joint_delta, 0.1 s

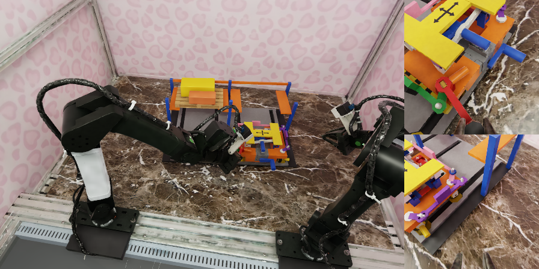R joints -35 90 58 -44 -54 -75, 329 -363 140, 56 59 -58, 72 -69 0, 19. L joints -62 95 50 8 -9 -7, 232 -76 94, 48 -59 -64, -77 -64 1, 17. Camera -278 -32 746, 67 10 -74, 15 -99 0

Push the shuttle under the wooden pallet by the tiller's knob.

R500500500500500500501 L512487486502508509495
